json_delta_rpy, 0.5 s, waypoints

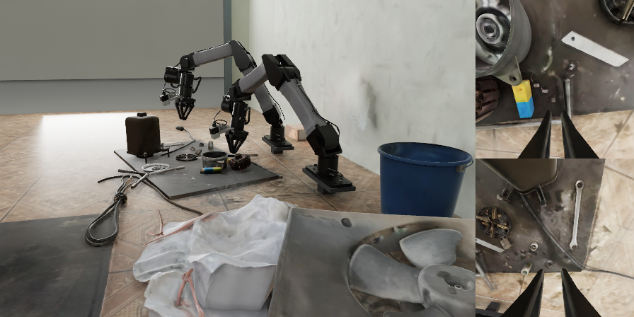R 399 -412 144, 16 5 -99, 32 -95 0, 28. L 217 -166 39, 18 2 -98, 23 -97 3, 16. Camera 506 1255 410, -20 -94 -27, -98 21 0

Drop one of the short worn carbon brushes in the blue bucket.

{"right": {"position": {"x": -0.1, "y": 0.0, "z": -0.1}, "grip": 0.31}, "left": {"position": {"x": -1.1, "y": 7.0, "z": -16.2}, "rotation": {"roll": 0.8, "pitch": 0.2, "yaw": -4.9}}}
